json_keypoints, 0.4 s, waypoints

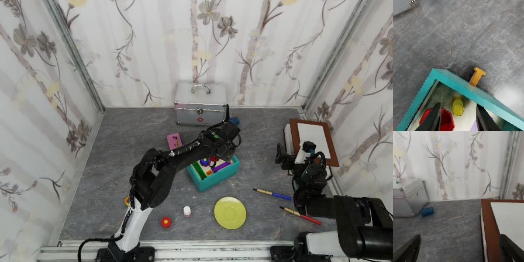R 359 -323 172, 100 -1 -5, -1 -100 -8, 97. L 387 -64 94, 42 -26 -87, -53 -85 0, 43. Camera -127 59 881, 63 -1 -78, -1 -100 0
{"right": {"points": [239.2, -322.5, 177.7, 359.8, -265.4, 176.9, 358.4, -381.6, 167.0]}, "left": {"points": [336.2, -32.3, 198.0, 370.5, -90.3, 93.8, 403.6, -36.8, 93.9]}}

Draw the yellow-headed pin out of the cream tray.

{"left": {"points": [336.3, -31.7, 194.6, 370.8, -88.8, 90.1, 403.2, -36.2, 90.3]}}
